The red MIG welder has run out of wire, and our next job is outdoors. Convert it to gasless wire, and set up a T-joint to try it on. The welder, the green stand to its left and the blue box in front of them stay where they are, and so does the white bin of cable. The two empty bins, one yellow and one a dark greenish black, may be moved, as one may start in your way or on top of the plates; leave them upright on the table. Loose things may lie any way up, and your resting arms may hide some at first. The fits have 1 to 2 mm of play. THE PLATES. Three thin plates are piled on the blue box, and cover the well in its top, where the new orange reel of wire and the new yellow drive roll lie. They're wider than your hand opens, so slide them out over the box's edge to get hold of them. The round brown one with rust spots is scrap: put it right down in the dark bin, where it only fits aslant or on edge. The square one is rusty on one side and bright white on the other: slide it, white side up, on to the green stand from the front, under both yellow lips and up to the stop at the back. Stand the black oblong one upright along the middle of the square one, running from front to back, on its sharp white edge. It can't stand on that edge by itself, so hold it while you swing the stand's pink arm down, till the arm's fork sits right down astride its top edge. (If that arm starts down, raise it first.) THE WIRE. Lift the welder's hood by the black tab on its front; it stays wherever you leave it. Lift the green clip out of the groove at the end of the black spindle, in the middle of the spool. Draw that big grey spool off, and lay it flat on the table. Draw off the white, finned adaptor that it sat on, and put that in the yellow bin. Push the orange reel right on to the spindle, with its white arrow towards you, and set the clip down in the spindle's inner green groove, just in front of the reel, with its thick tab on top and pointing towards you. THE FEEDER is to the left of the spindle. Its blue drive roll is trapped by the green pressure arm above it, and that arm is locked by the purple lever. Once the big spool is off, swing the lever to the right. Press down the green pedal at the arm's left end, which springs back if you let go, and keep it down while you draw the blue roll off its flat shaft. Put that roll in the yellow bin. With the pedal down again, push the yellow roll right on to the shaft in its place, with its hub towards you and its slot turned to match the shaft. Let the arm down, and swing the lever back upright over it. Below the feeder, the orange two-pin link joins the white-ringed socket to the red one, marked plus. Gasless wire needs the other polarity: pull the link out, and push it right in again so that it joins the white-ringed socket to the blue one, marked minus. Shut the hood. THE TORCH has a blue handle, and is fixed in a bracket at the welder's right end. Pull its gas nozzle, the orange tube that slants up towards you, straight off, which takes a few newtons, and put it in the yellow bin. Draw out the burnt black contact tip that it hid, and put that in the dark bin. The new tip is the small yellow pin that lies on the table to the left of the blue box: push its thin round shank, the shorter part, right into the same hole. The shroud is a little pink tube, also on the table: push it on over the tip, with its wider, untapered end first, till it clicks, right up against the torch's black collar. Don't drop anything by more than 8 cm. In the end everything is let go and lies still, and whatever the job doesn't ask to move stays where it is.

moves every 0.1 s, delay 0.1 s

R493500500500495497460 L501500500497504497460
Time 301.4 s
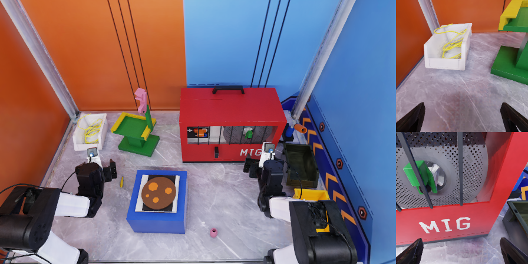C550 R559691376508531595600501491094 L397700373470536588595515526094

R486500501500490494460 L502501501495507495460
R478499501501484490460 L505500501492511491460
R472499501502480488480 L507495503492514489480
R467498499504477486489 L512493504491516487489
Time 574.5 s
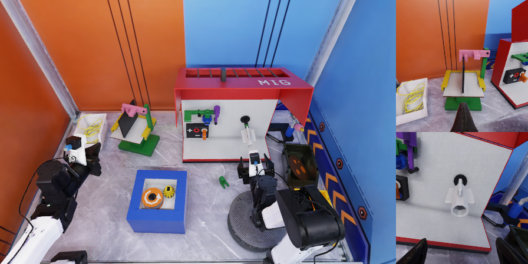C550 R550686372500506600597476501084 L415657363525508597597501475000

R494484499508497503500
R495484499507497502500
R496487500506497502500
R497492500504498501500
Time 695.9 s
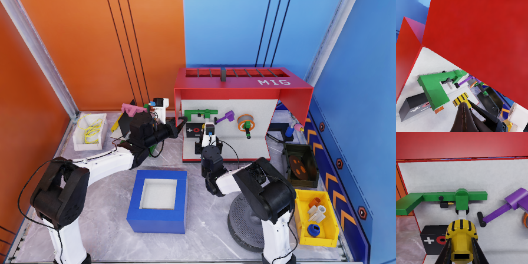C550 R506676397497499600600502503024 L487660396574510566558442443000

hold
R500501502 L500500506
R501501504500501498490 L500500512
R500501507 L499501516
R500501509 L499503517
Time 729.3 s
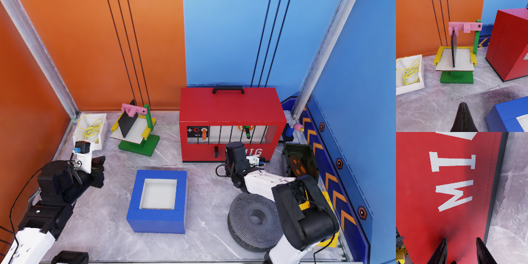C550 R532700383499559581502581441036 L420662353523534591597500475000

R498498502
R498498502
R498498502
R498498502
R498498502
R499498502
R499498502
R499498502
R499498502
R499489494 L500500500500500500540
R498480487 L500500500500500500540
R500471479502497497500 L500500500500500500526
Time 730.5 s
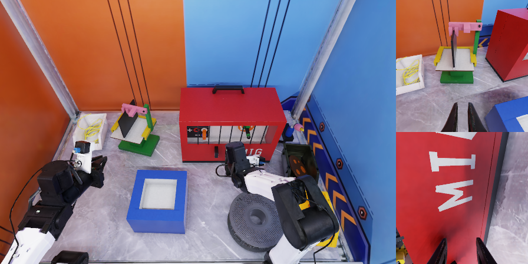C550 R532699383498559581502581441036 L420662353523534591597500475026

R506466472502496493500
R513477468500493486500
R518495465497491479500
R521511463494490474500
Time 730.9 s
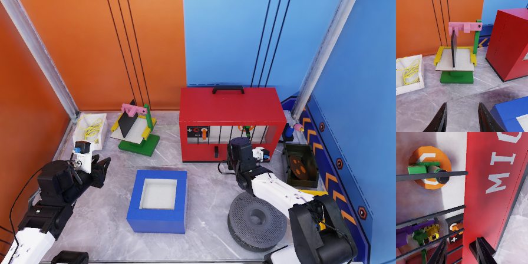C550 R531682381495548588506588453036 L420662353523534591597500475039

R521518462493489471500
R522517464495489470500
R522514466496489470500
R521515467497489470500
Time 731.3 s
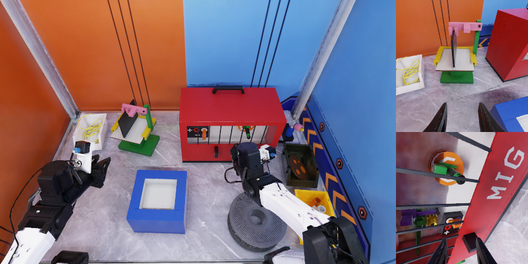C550 R535678375495545589527586458036 L420662353523534591597500475039

R520516468497489471500
R516520473495492478500
R514521476494493479500
R512522477494494481500
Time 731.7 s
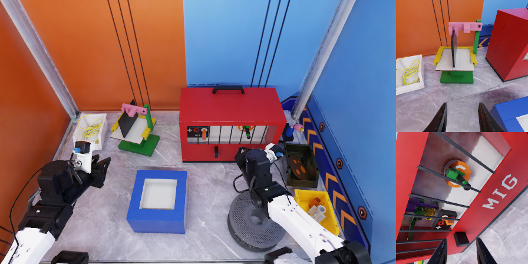C550 R539675369496540592551580468036 L420662353523534591597500475039

R512524476494495481500
R511525479493496485500
R510524481493497486500
R511526481493497486500
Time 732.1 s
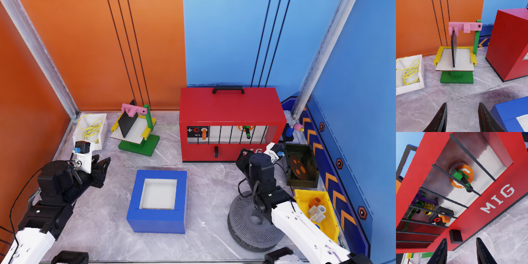C550 R541673367495537593564573474036 L420662353523534591597500475039

R511526479493497486500
R511525479493498487500
R510525481493498488500
R508527483492499491500
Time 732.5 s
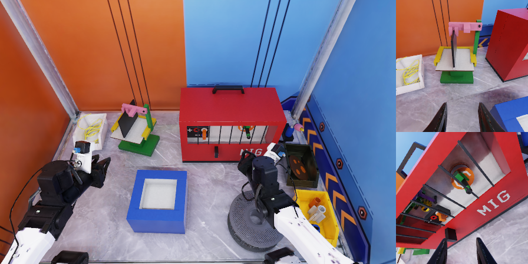C550 R543672364495535594573566479036 L420662353523534591597500475039

R507529485491500493500
R506529487491501495500
R506528487491501496500
R506528487491502497500
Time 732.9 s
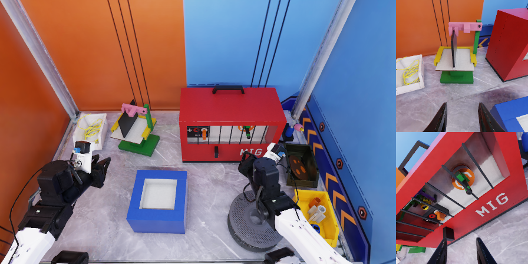C550 R543672364496534594576562481036 L420662353523534591597500475039

R506528487491502497500
R506524489492502498500
R505516493494502499500
R503507496497502499500
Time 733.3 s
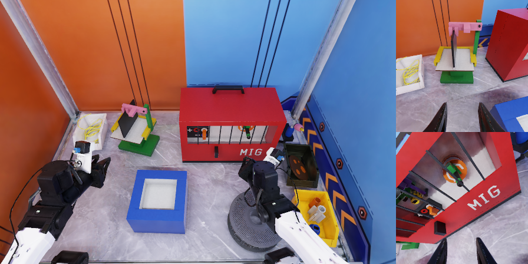C550 R544678361496540591577559477036 L420662353523534591597500475039

R502502499
hold
hold
hold
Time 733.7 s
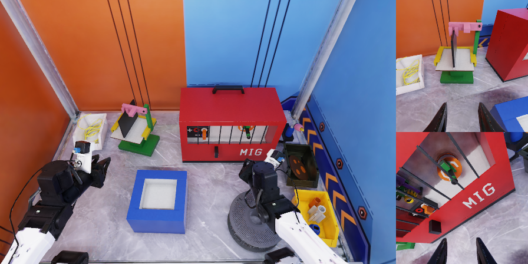C550 R545679360498542591578558474036 L420662353523534591597500475039

hold
hold
hold
hold
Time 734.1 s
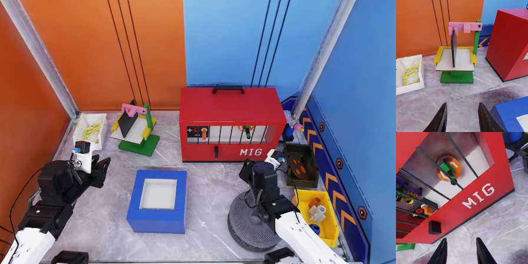C550 R545679360499542591577558474036 L420662353523534591597500475039

hold
hold
hold
hold
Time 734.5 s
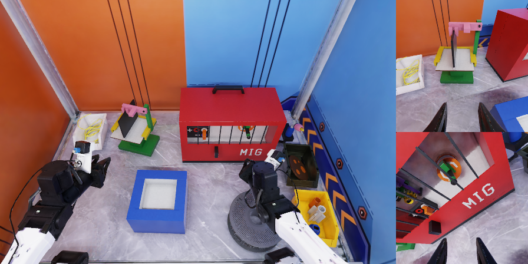C550 R545679360499542591577558474036 L420662353523534591597500475039

hold
hold
hold
hold
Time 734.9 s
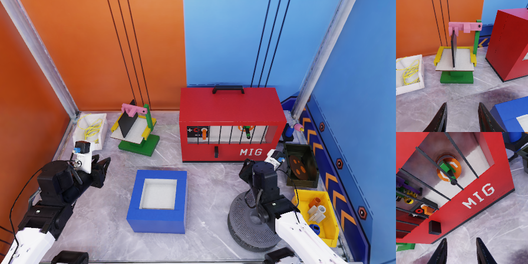C550 R545679360499542591577558474036 L420662353523534591597500475039

done
